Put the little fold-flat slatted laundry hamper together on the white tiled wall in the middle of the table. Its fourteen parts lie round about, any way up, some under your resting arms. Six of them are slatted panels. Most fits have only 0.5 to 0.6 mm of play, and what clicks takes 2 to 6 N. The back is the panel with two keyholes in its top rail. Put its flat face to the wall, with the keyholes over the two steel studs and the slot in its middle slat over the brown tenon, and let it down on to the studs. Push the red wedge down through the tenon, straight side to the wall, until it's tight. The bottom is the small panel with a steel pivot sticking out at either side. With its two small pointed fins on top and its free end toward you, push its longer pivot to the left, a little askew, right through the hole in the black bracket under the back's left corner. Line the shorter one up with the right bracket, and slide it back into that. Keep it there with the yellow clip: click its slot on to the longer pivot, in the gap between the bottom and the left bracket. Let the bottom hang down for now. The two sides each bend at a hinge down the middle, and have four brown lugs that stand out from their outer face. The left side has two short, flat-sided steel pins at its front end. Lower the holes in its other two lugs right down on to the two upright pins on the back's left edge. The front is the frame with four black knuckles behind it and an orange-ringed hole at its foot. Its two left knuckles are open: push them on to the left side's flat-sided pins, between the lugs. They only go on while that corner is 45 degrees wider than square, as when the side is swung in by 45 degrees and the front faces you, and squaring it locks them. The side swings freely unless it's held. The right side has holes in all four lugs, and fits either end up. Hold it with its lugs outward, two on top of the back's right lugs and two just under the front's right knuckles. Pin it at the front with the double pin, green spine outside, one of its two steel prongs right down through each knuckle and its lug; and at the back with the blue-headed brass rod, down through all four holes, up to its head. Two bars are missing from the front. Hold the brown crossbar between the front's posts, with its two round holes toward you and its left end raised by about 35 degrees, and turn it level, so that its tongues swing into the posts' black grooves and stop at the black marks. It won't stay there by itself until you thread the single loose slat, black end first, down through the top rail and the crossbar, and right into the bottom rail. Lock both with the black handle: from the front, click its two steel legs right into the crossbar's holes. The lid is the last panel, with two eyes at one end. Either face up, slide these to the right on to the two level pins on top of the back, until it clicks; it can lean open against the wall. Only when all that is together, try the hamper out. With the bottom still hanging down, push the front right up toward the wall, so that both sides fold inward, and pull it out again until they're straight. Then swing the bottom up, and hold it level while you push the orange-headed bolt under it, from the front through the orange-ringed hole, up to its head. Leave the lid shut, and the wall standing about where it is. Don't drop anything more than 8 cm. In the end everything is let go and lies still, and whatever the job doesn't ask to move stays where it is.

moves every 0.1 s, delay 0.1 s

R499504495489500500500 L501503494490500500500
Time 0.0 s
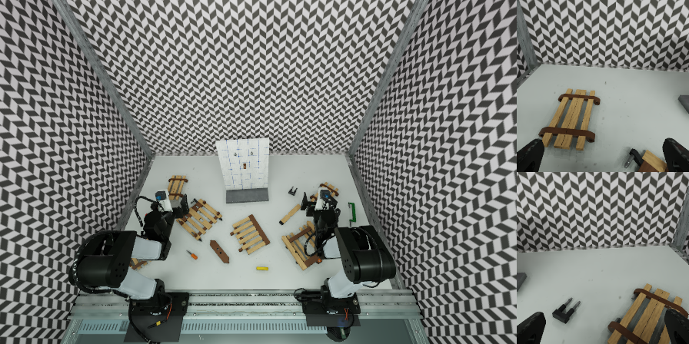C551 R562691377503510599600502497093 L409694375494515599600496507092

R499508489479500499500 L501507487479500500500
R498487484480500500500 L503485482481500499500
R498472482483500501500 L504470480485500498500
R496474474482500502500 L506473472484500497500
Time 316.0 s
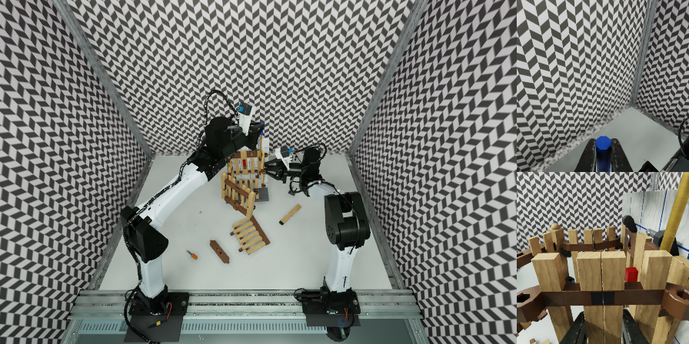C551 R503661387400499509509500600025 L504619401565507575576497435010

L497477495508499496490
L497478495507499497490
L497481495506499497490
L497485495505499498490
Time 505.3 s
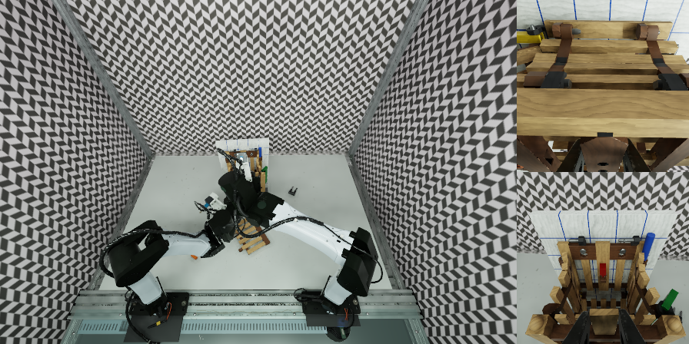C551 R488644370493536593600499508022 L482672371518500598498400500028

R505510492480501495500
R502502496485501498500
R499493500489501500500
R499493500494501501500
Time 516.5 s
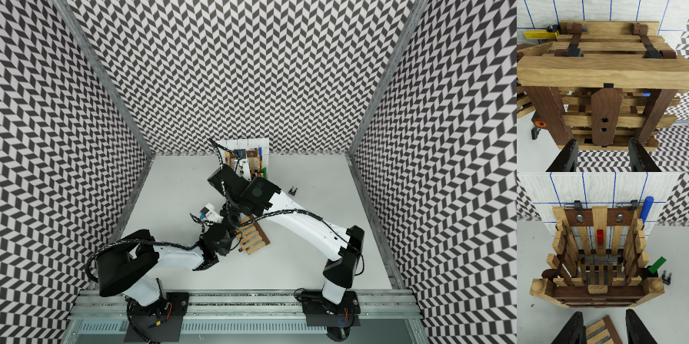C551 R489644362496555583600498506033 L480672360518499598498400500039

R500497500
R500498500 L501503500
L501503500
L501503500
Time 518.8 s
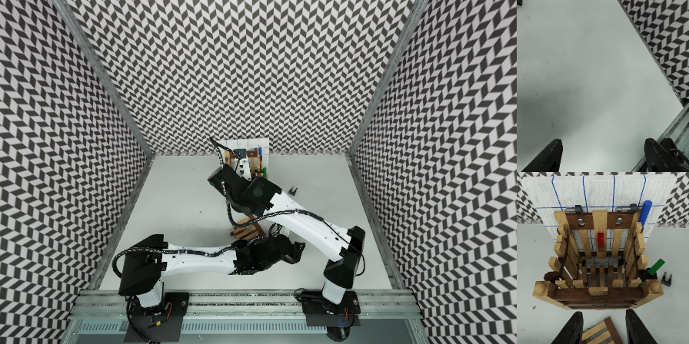C551 R489643362496555584600499506033 L538688322564561547575465443063

L517525553517516526500
L509525567513504516500
L500526564509498510500
L499524558506495506500
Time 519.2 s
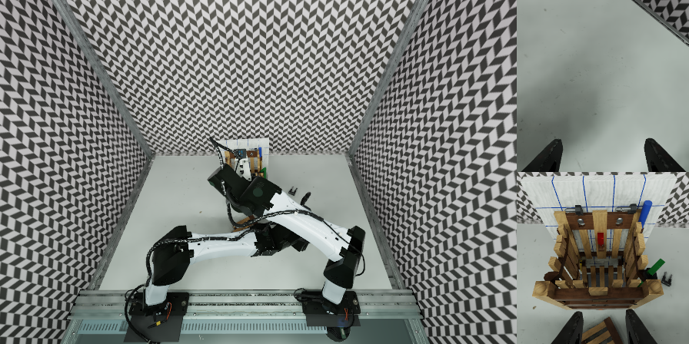C551 R489643362496555584600499506033 L543694340555566550573490433063

L498522556506494503500
L498519559508493501500
L495519563509491500500
L493518565510489499500
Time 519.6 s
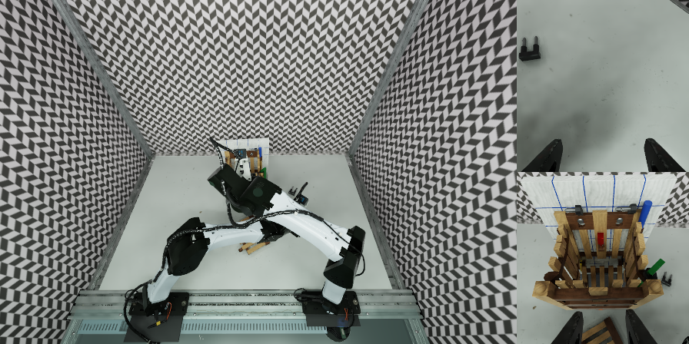C551 R489643362496555584600499506033 L542703356549566556577496437063

L491518564509488498500
L489519562509488497500
L488519560508488497500
L487520558507488497500
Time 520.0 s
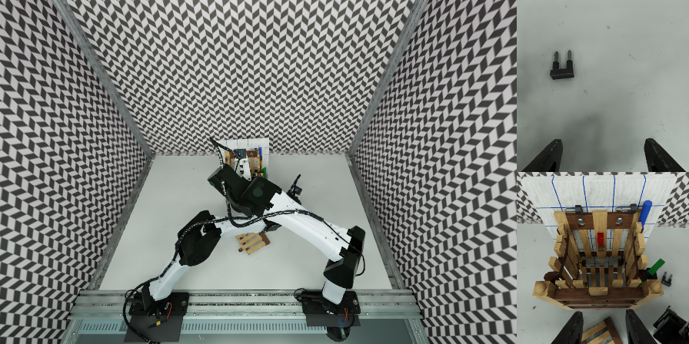C551 R489643362496555584600499506033 L539710374543562565584500445063

L491517549506490497500
L494514540505492497500
L497507526504494498500
L499502516503496498500
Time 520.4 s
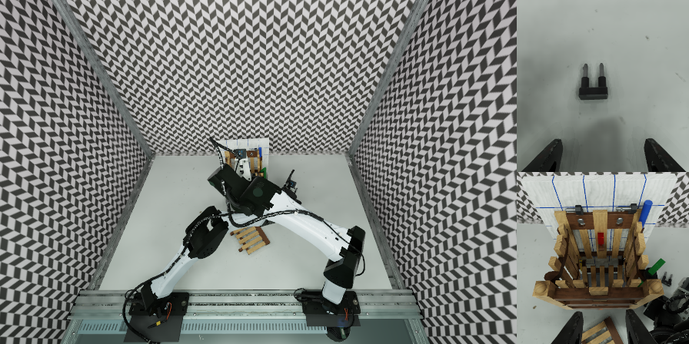C551 R489643362496555584600499506033 L537716386539560570587501451063

L498499510503497498500
L498500509502497498500
L497501508502497499500
L496502507502497499500
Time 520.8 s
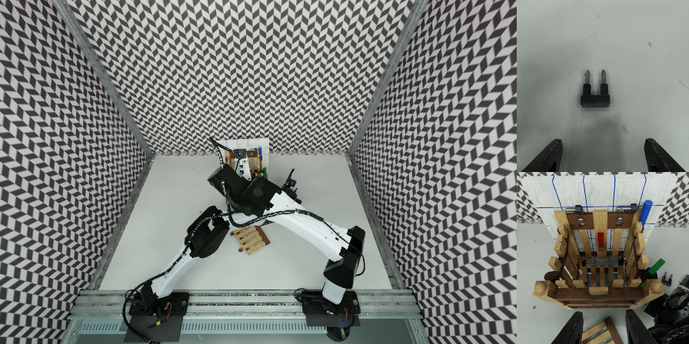C551 R489643362496555584600499506033 L537715387539558571588500452063

L497503507
L497503505
L497504504
L498502502
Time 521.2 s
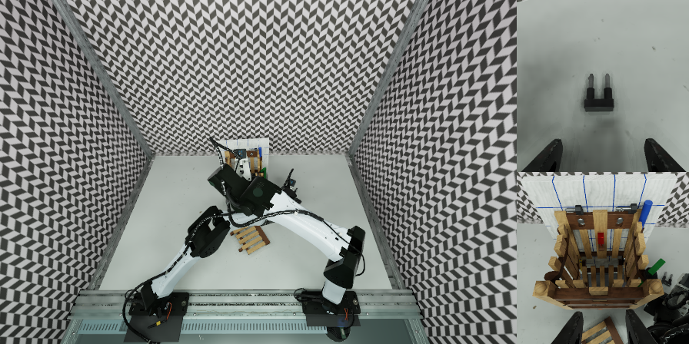C551 R489643362496555584600499506033 L537716388538557573589501454063

hold
hold
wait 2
L504506507
L507511512
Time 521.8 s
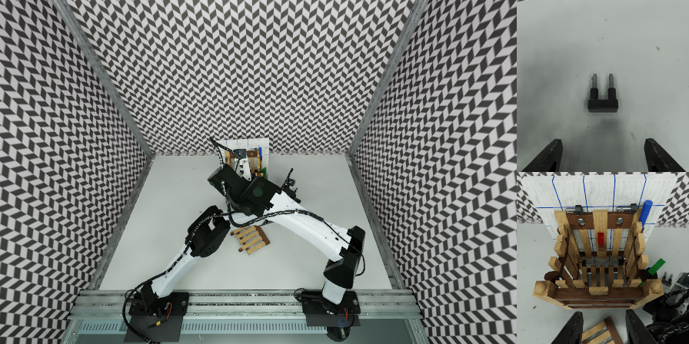C551 R489643362496555584600499506033 L537716389538557573589501454063

L508514516
L505517513
L503514510
L504511507498502502500
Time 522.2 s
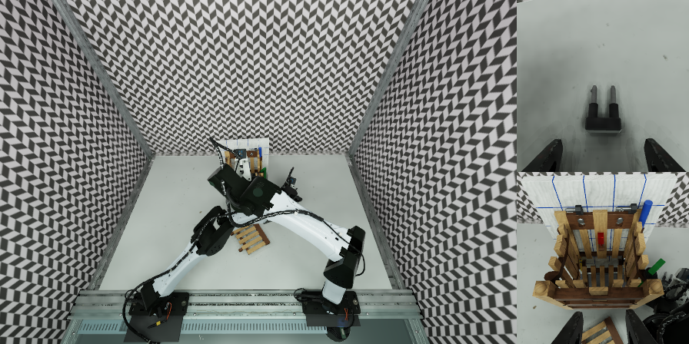C551 R489643362496555584600499506033 L539720395537555575590500456063

L504509505499503502500
L504509503498503502500
L504510503498503502500
L504510503498503502500
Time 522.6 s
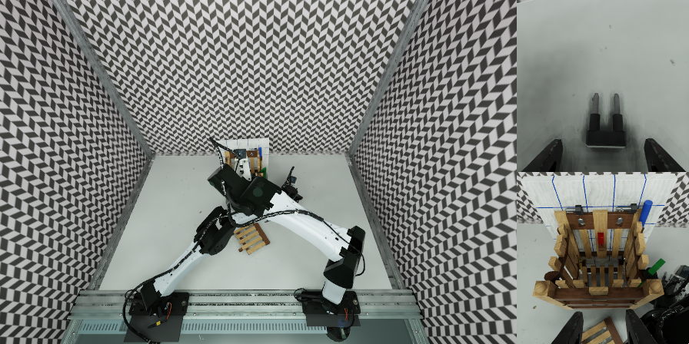C551 R489643362496555584600499506033 L540721397537554575590500456063

L504510502498503502500
L502509500497503502500
L501508498497503502500
L501506497497503502500
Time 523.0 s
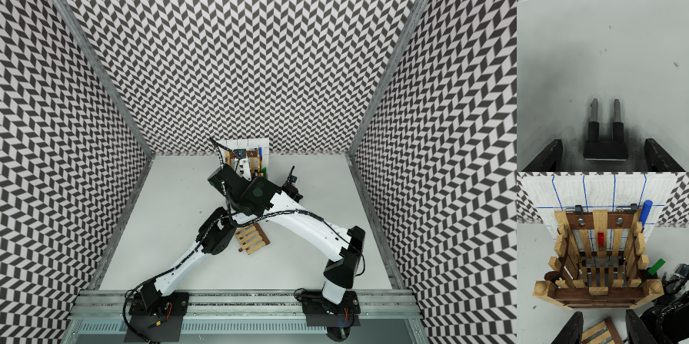C551 R489643362496555584600499506033 L541722398537554575590500456063

L501505497498503502500
L501505497498503502500
L501505497498503502500
L501504497498502502500
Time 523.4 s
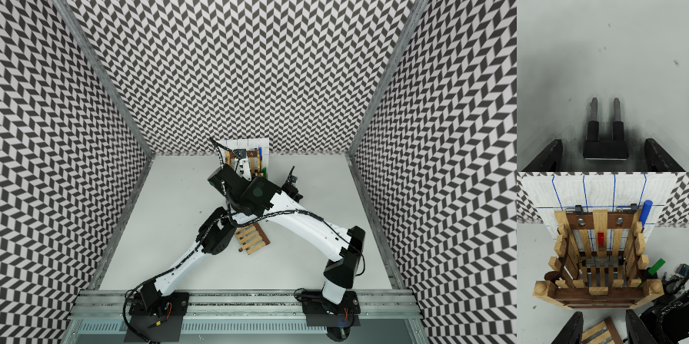C551 R489643362496555584600499506033 L541723398538555574589500455063

L500503498
L500502499
hold
hold
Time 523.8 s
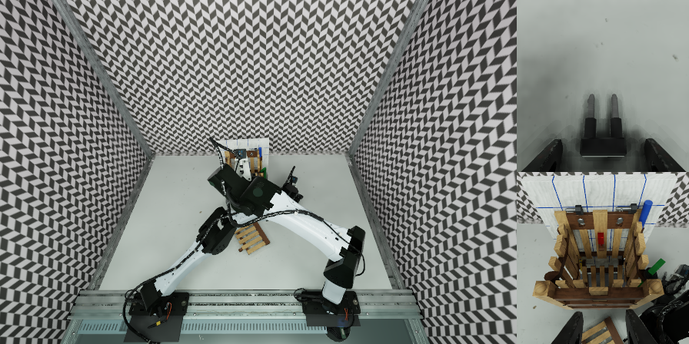C551 R489643362496555584600499506033 L541723398538556573589500454063

hold
L500501500500500500460
L500501500500500500460
L500501500500500500460
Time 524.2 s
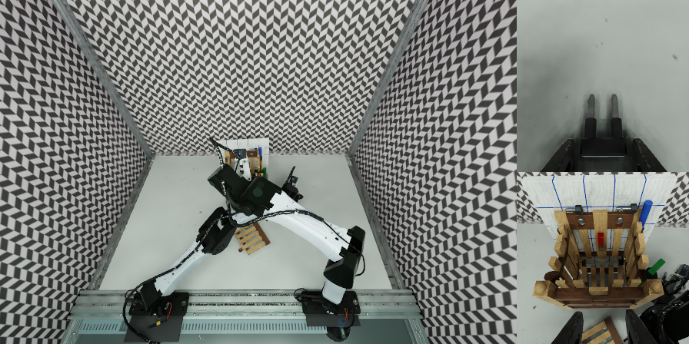C551 R489643362496555584600499506033 L541723398538557573589500454033

L500501500500500500468
L500501500500500500468
L500501500500500500468
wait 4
L499492497499500501490
L498482495498500503490
L496467490499496503490
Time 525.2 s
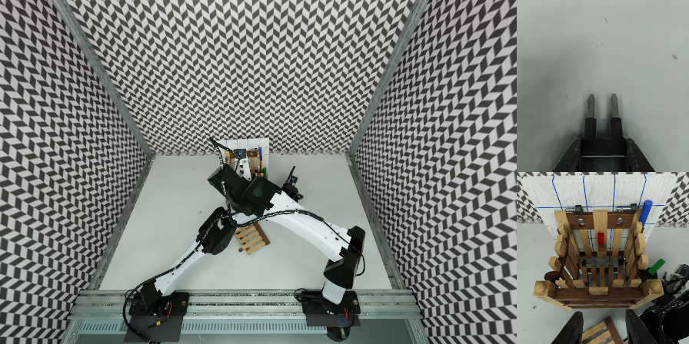C551 R489643362496555584600499506033 L541723398538557573589501453032

L495452486500493503490
L495439465501486499490
L497427444502480495490
L493425423501475488490
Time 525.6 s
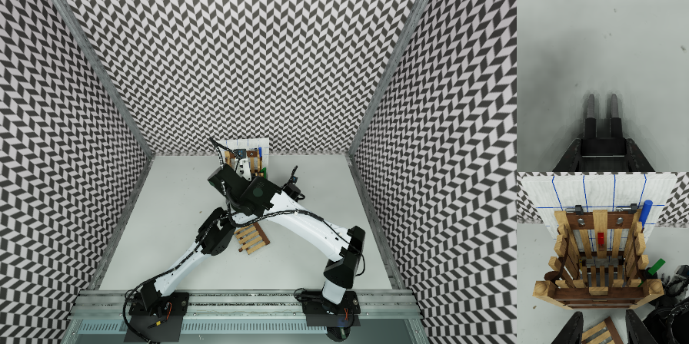C551 R489643362496555584600499506033 L538719391528562574592505461032

L485431413500470484490
L465446419498467483490
L449459431497465483490
L436468442498466486490
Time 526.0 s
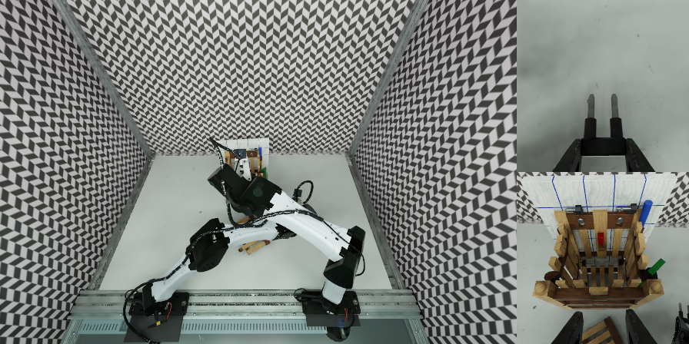C551 R489643362496555584600499506033 L537706361519563576598492482032

L430468450501467487490
L429463454504471489490
L428458455507474491490
L426452457510479495490
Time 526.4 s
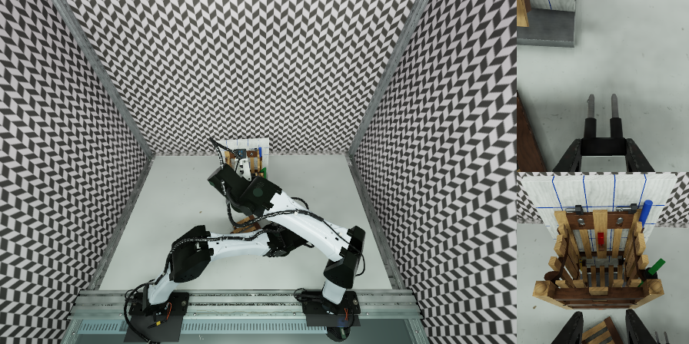C551 R489643362496555584600499506033 L518702345503564577599485509032

L423448461512483499490
L429447470513490503490
L437447478513495507490
L448450489513500511490
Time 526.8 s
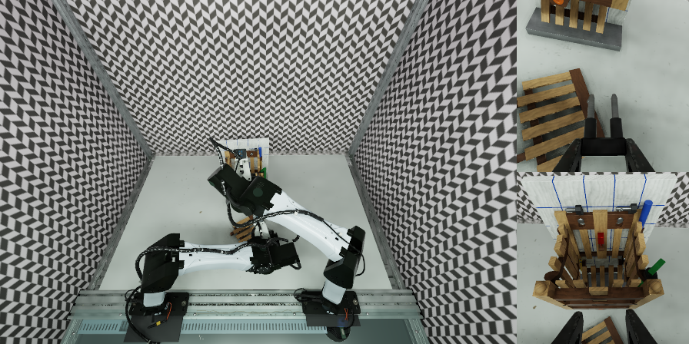C551 R489643362496555584600499506033 L501691334495559581597484518032

L456453497512504514490
L465460506510506515490
L473463511509508515490
L480468517507507513490
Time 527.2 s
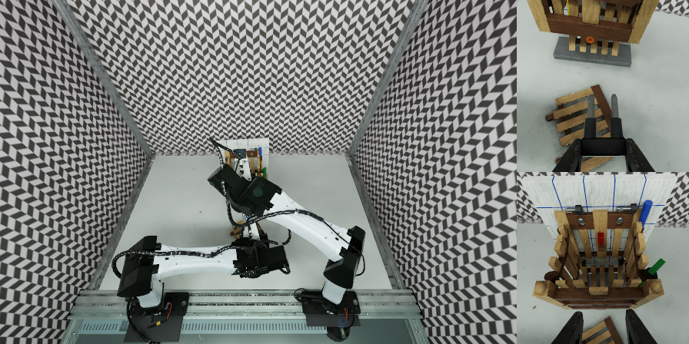C551 R489643362496555584600499506033 L494682333494554584599493511032

L483473522507505511490
L486476525506503508490
L488478524506503506490
L489480516505502504490
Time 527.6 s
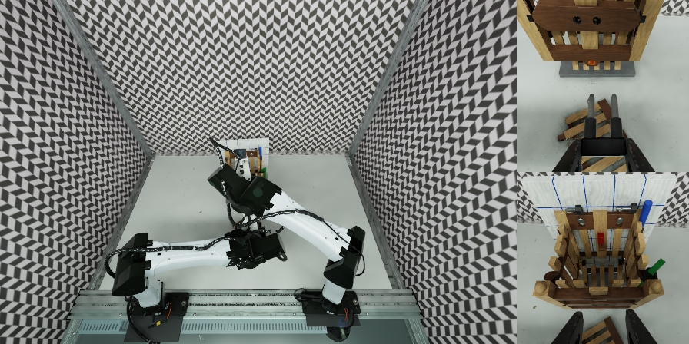C551 R489643362496555584600499506033 L492679341493552585600501507032

L490482508505502502490
L490483501504501500490
L490484499504500500490
L489484498504500499490
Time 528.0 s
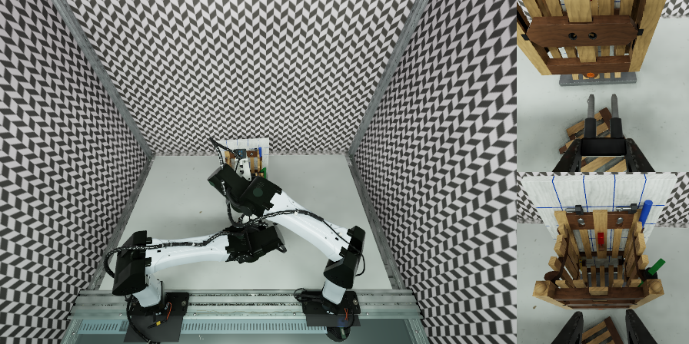C551 R489643362496555584600499506033 L492678343494551586600504505032

L489485498504499499490
L490486499503499499490
L493489500503499500490
L495496500
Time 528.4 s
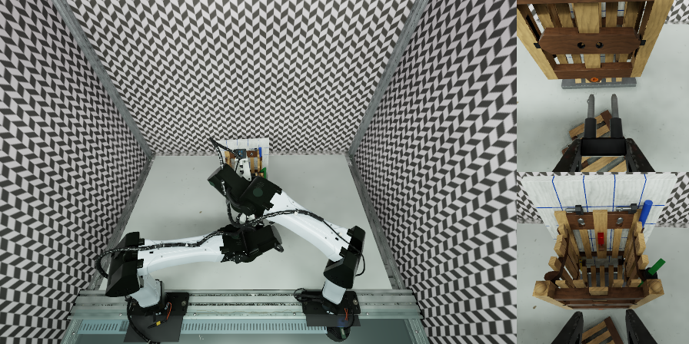C551 R489643362496555584600499506033 L490674343495549587600501505032

L497501500
L498502499
L499502499
hold
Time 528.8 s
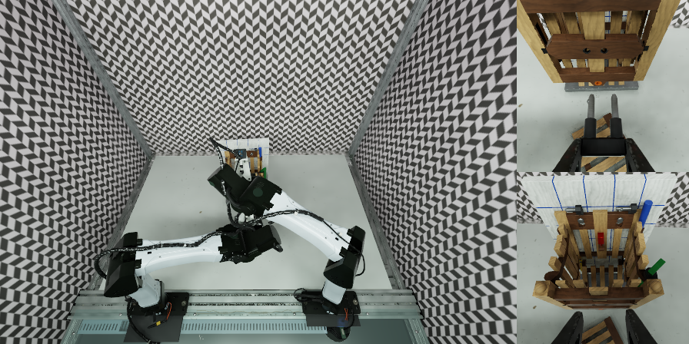C551 R489643362496555584600499506033 L489674343493548587600503506032

hold
hold
hold
R514497501499499500500
R529494503499498499500
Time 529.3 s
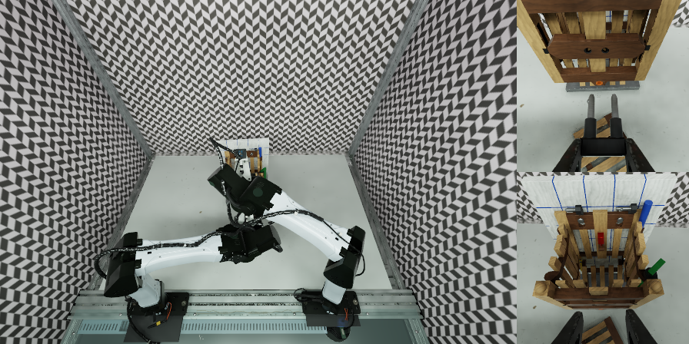C551 R489644362495555583600499506033 L489674343493548587600503506032

R541490502500496500500
R548483502501495500500
R544479501502493501500
R539479502502490501500
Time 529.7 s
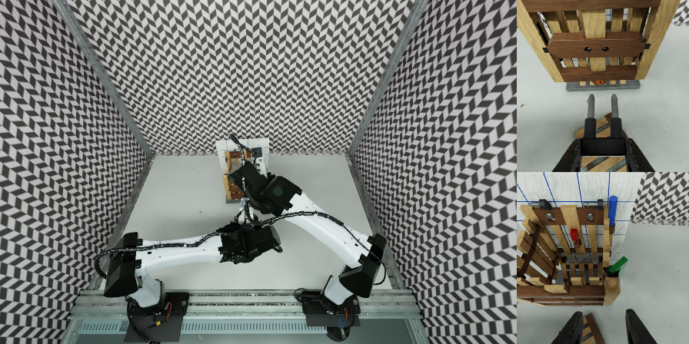C551 R505642363496557582600497507033 L489674343493548587600504506032

R544479502504486500500
R550477502506483498500
R557467496517477493500
R556457491528472489500
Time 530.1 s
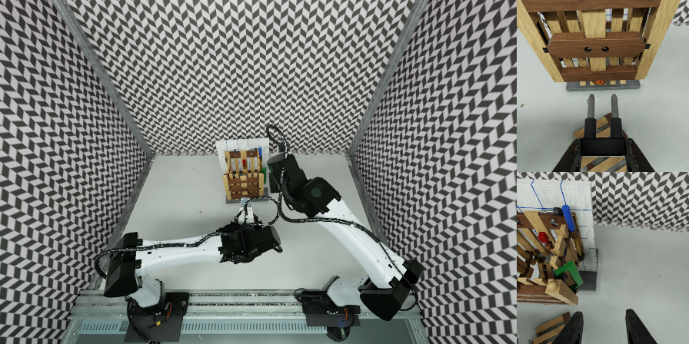C551 R527638364491555583599495514033 L489674343493548587600504506032

R545466490539470474500
R533472495547471461500
R518494508544477449500
R511507520540484442500
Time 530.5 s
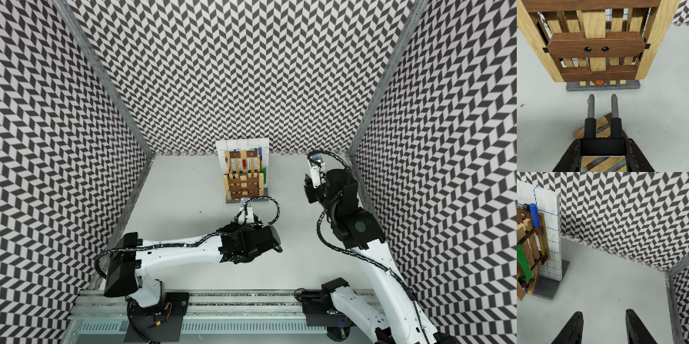C551 R546638359485531594588461527033 L489674343493548587600504506032

R507518528535491438500
R507527530531497436500
R506533527526502437500
R507535524523506439500
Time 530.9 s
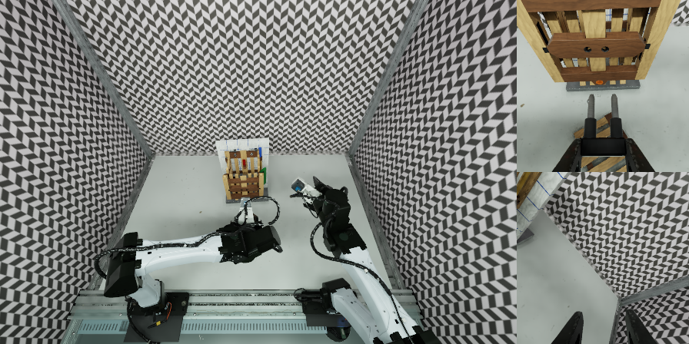C551 R548661368490522597546414524033 L489674343493548587600503506032

R497532514522505446500
R488530507521502452500
R469518497522494466500
R454506493523488478500
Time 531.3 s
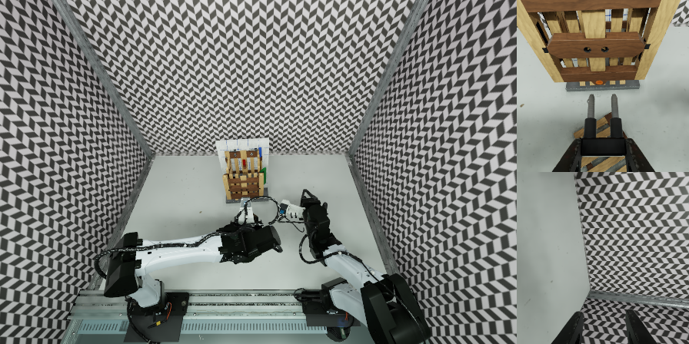C551 R544687369496521598494402521033 L489674343493548587600503506032

R441486490523481494500
R436475490522478505500
R440469488519478512500
R443474485514477514500
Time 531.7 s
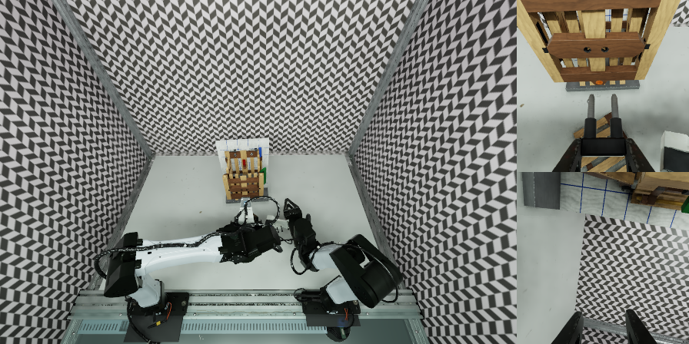C551 R525691365475511596484402507033 L489674343493548587600503506032

R448481482509477513500
R452487480506478512500
R454490484504480511500
R455492488503481511500
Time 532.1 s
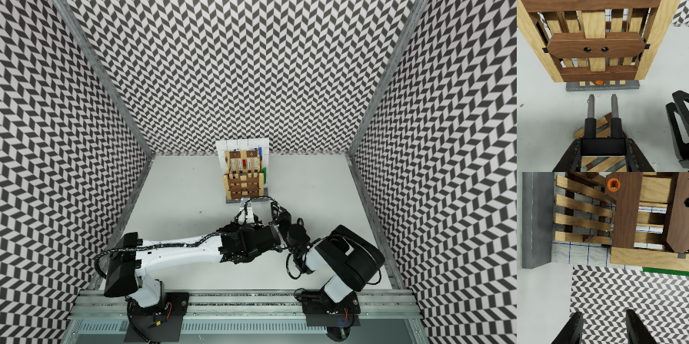C551 R510691360455506589490400501033 L489674343493548587600503506032

R461487498503486510500
R465481507504489510500
R476480507505493509500
R485485503503495507500
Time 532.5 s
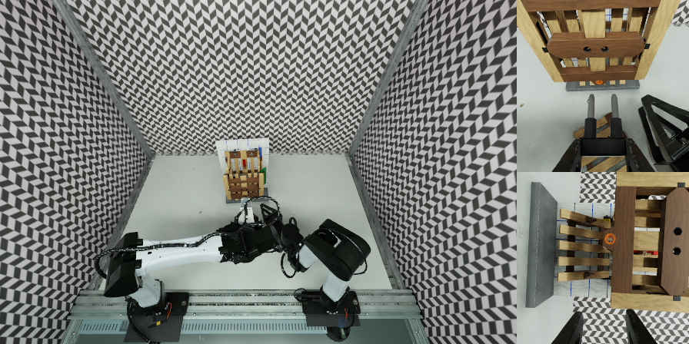C551 R501689361446502584496400500033 L489674343493548587600503506032

R491491499502496505500
R493491499502497504500
R493491499502497504500
R493491499503497504500
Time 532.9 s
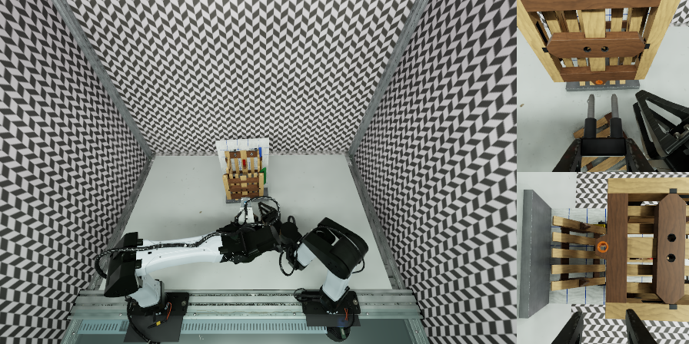C551 R500689360445502584497400500033 L489674343493548587600503506032

R494491499503498503500
R495493500502499502500
R498496500
R499498500
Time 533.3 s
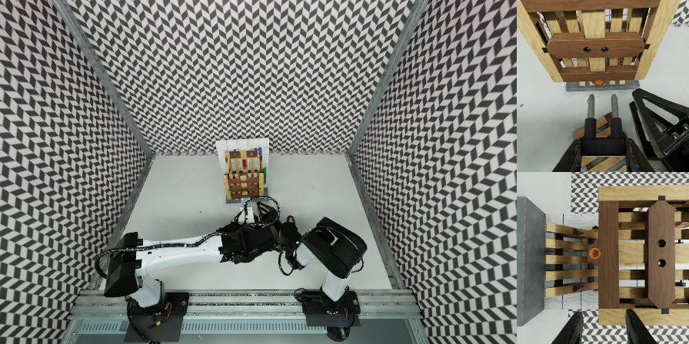C551 R499687360444499583500400498033 L489674343493548587600503506032

hold
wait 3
R498499506
R496499510
R494499513
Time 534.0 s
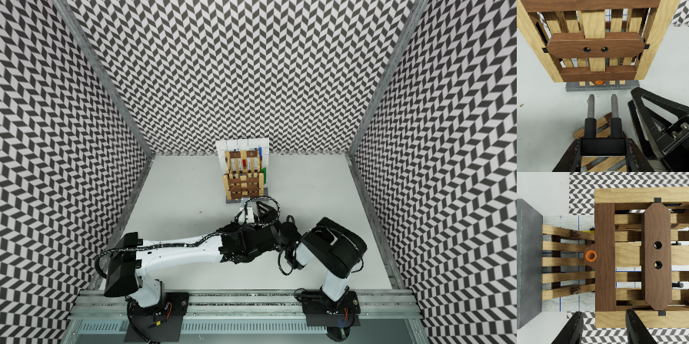C551 R497685361444496582502400497033 L489674343493548587600503506032

R496505512
R496510509497501498500
R497511509497501498500
R497510509497501498500
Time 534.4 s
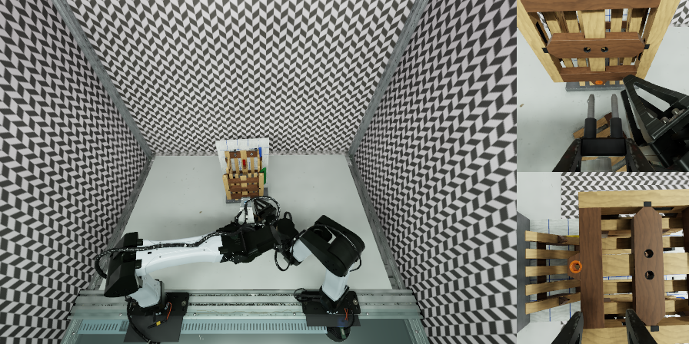C551 R495684364443495582503400496033 L489674343493548587600503506032

R497508510497501498500
R498507508497501498500
R500509506497501498500
R502511504497501497500
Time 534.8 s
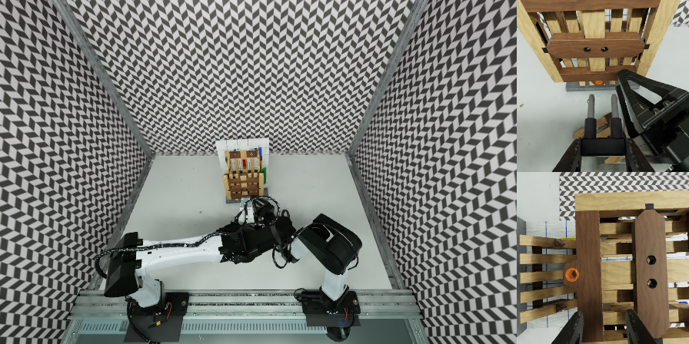C551 R493683365443494582503400495033 L489674343493548587600503506032

R502511504497501497500
R502511504497501497500
R502510504497501498500
R502508503498501498500
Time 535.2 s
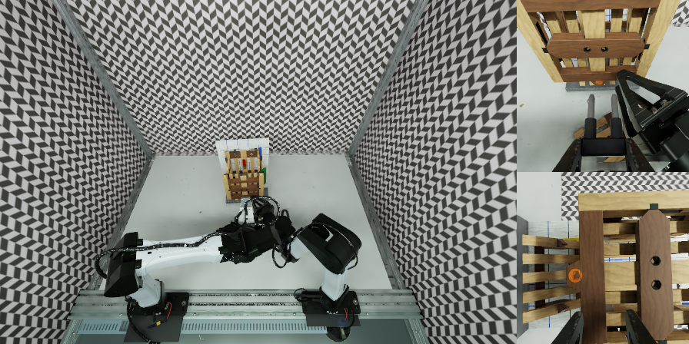C551 R493685366443496582502400497033 L489674343493548587600503506032

R502505502
R501502501
hold
hold
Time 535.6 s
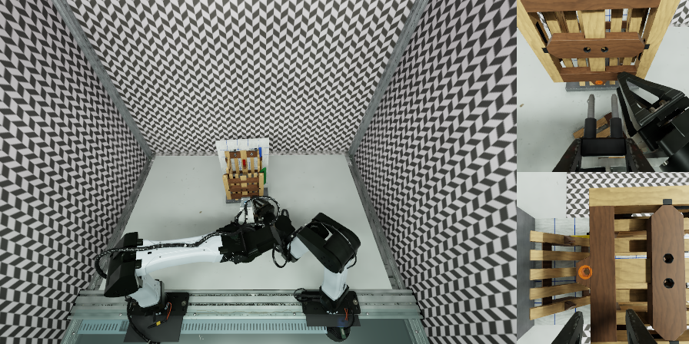C551 R494686366444498583501400498033 L489674343493548587600503506032

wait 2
R498499503
R496499506
R495499508
R496500506
